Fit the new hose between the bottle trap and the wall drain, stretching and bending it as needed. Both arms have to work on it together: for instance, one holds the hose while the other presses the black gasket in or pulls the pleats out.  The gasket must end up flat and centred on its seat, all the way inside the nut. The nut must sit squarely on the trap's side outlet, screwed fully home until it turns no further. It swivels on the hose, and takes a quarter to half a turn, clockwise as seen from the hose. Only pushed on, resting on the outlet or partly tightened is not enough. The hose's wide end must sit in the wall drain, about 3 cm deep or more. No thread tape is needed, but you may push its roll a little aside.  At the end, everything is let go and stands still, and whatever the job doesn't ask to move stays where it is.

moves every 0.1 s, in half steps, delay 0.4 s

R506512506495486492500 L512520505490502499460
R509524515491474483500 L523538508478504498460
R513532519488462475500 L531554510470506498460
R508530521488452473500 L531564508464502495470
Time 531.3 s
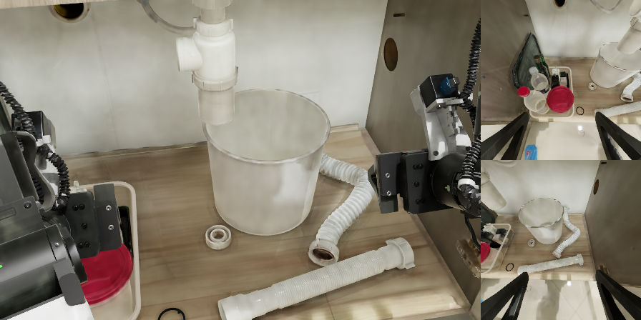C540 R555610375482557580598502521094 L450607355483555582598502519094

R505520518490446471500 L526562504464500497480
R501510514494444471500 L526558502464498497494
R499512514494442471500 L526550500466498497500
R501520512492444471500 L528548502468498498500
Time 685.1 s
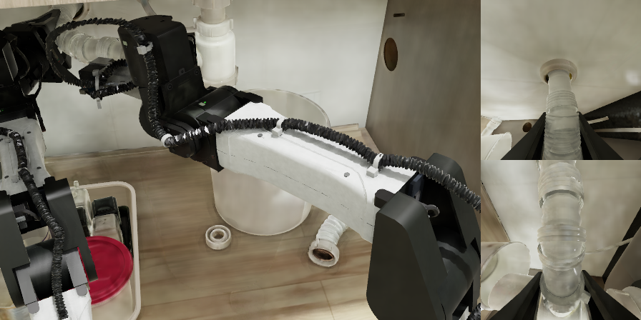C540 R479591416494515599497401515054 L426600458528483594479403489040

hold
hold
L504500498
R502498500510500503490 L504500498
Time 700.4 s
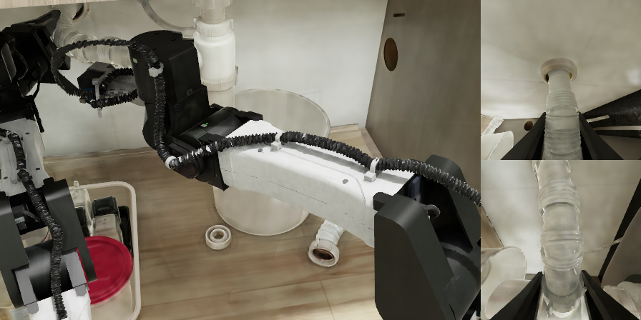C540 R478591415490504599499400504053 L426600458530483594480403488040

R512496503544512507490
R512496503546512507490
R512494503552510508490
R512494503555508510490
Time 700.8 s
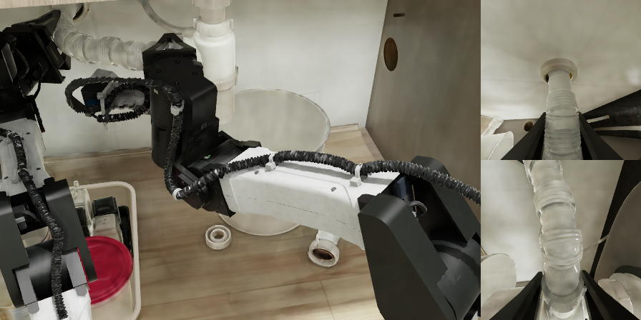C540 R477590415488486598501401486054 L426600458530483594480403488040

R512494501559506510490
R512494499559506510490
R512496497546504507490
R512498497532504506490
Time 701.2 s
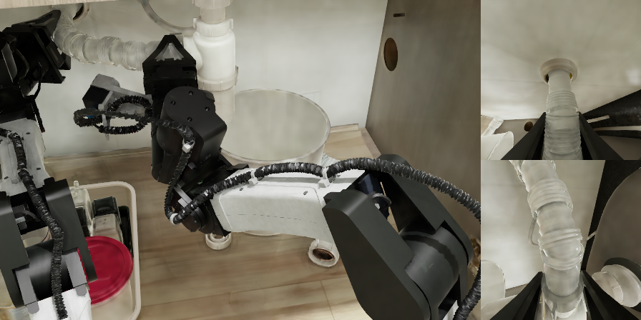C540 R478590416491467594503406467053 L426600458530483594480403488040

R512500497520504505490
R512500497516504507490
R512500497514504507490
R512500497514504507490
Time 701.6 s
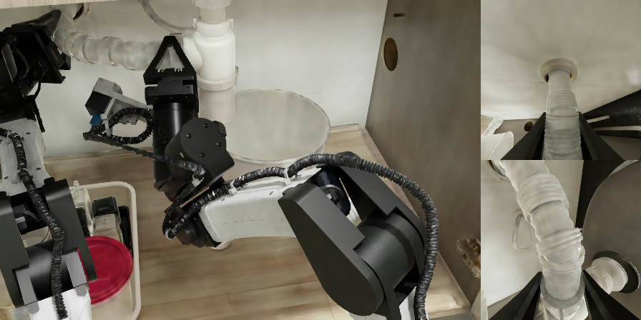C540 R478589416492450586504413450054 L426600458530483594480403488040

R512500497514504507490
R512500499512504507490
R512500499510504507490
R512500499510504507490
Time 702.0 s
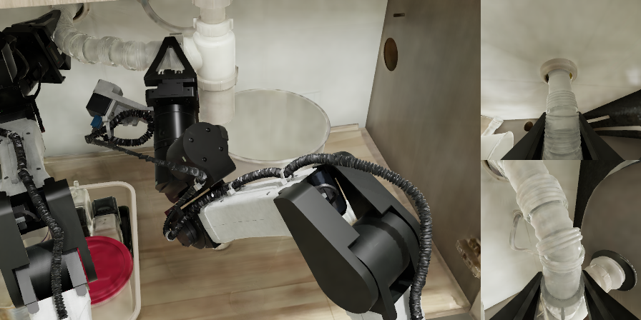C540 R478589416492448585505415448054 L426600458530483594480403488040

R510500499510504507490
R512500499510504507490
R512500499508506507490
R512500499508504507490
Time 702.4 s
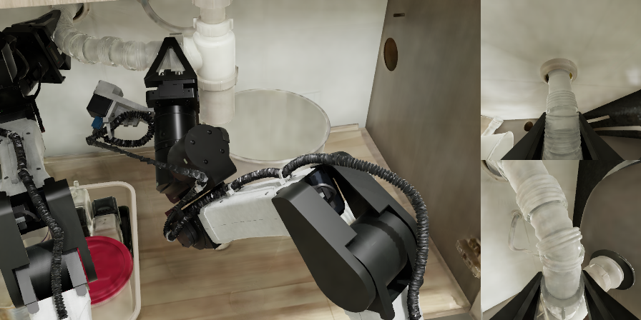C540 R478589416492447584505415447054 L426600458530483594480403488040

R510500499508504507490
R504498500504502502527
R498496500500498500527
R500498500504502502524
R494508500502504502500
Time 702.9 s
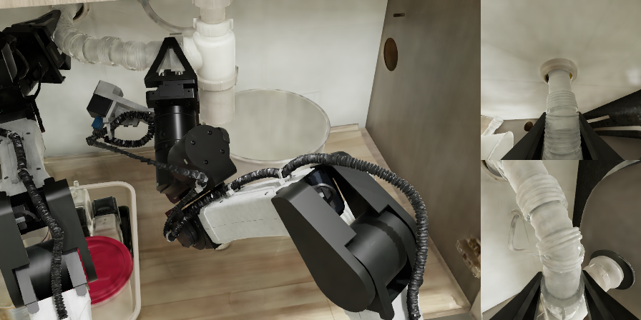C540 R478589416492446584505416446054 L426600458530483594480403488040

R494510502486504499500
R494510504470504496500
R492512505454504493500
R492510503444502492500
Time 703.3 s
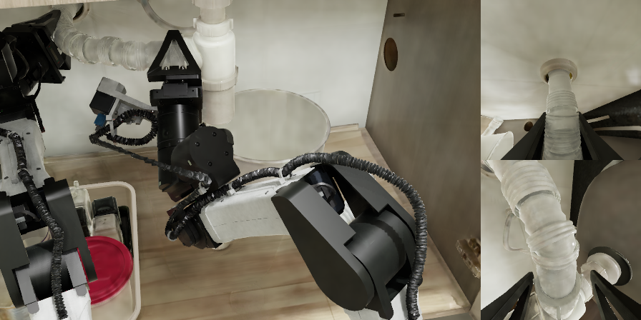C540 R479588415494443582507418443080 L426600458530483594480403488040

R492510499440500492500
R496512496442500492500
R497510492444500492500
R495506490448502492500
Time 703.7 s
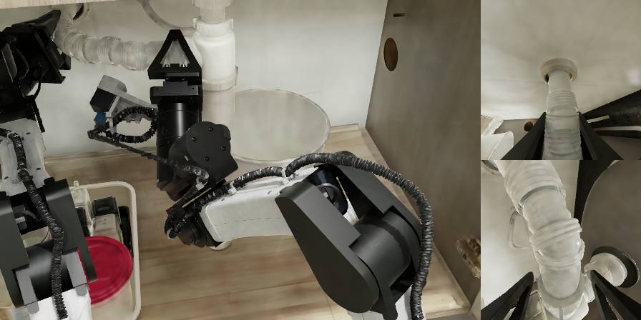C540 R479589417495453588505412454080 L426600458530483594480403488040

R495504490450502494500
R495502486450502494500
R495502482462500495500
R496500478474498496500
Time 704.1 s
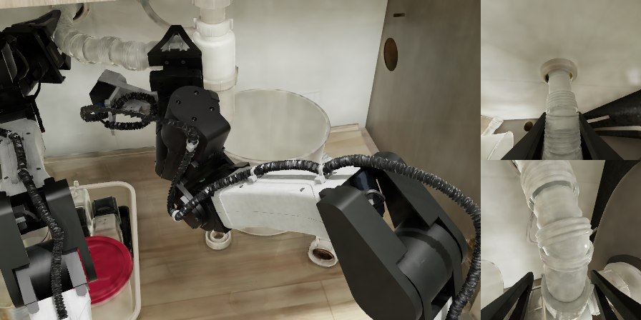C540 R480590418494476597502403476080 L426600458530483594480403488040

R496496474484498497460
R494492475490498499460
R494486475492498497460
R494486475492498497460
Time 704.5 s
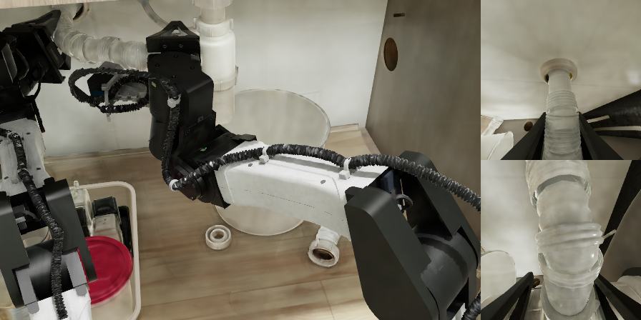C540 R480592420495492600500400492080 L426600458530483594480403488040

R496488476492498497460
R496506480493500491460
R498504480493500491460
R498504480493500491460
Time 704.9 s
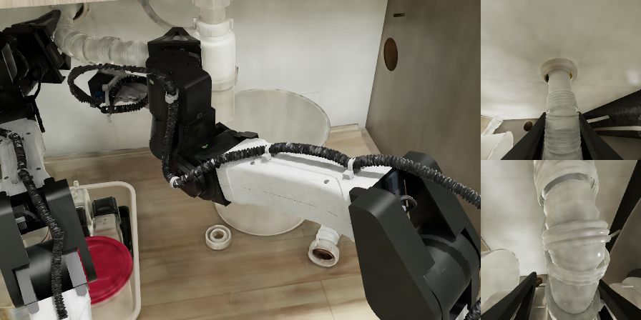C540 R480590419494493600503400494052 L426600458530482594479403488040

R498504480493500491490
R500504480505500492490
R503502480515500493490
R503502480527500494490
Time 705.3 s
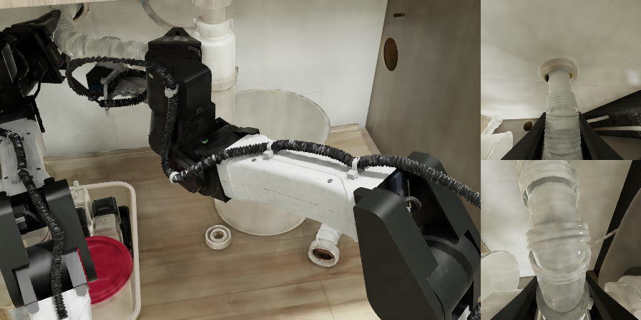C540 R480590419494494600503400494053 L426600458530482594479403488040

R503500480534502497490
R503500480542504499490
R503500482546506499490
R503500484554506502490
R505500486558506504490
R505500486564504507490
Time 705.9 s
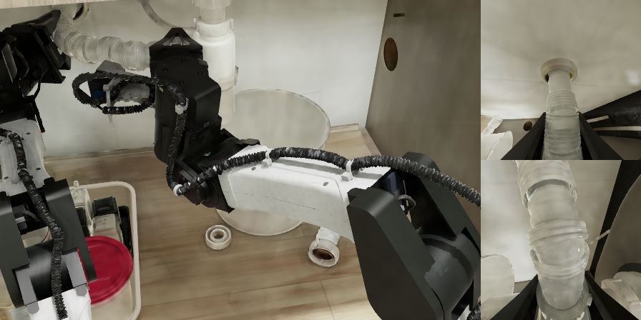C540 R480590419492483598504402483053 L426600458530482594479403488040

R505498486568498507490
R501500486556494504490
R499500488542492501490
R499502492530492500490
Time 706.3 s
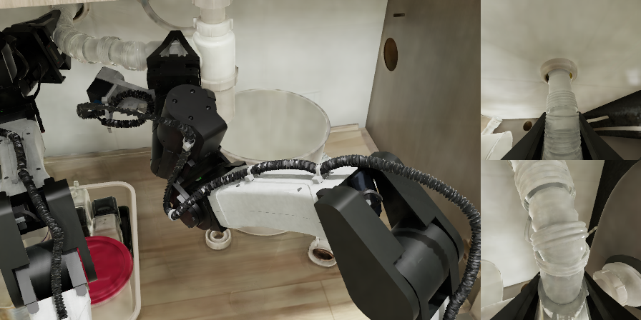C540 R480589417497465594503406465053 L426600458530482594479403489040

R499502492526492500490
R498502494524492500490
R498502494524492500490
R498502494524492500490
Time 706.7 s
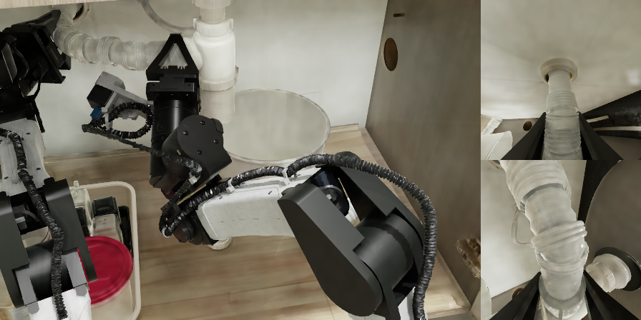C540 R480589417499453588504412453053 L426600458530482594479403489040

R498502494522492500490
R498502494522492500490
R498502494522492500490
R498502494522492500490
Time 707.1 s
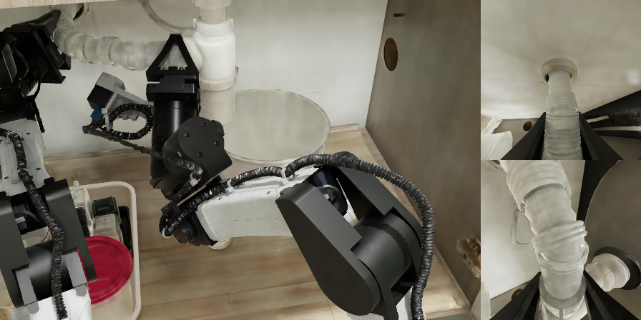C540 R480589417499452588504412452053 L426600458530482594479403489040

R498502494522492500490
R498502494522492500490
R498500498512496499530 L500500500500498502538
R500498502500500500530 L500500500500498502538
R498498502500502500526 L500498498500498502532
R493506508496506498500 L512466495512500507500
R493514485486504493500 L517462467513494509500
R493524461475504490500 L519462437513486509500
R496536442465502485500 L523456411511482509500
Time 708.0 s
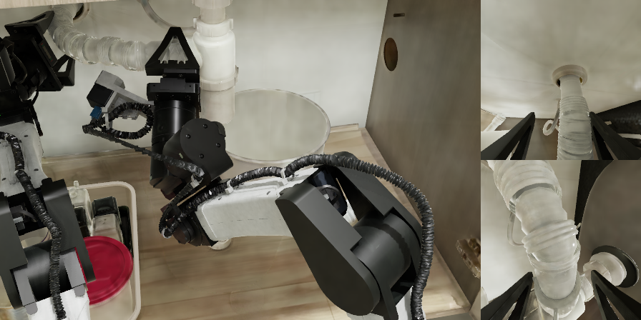C540 R480588416499450587506413451082 L424605459529488595476403495077

R499544432459500483500 L525440404515480511500
R513548437459500485500 L531416402523484516500
R513548465467500487500 L530374426534488523500
R506556494475502486500 L522340451544492525500
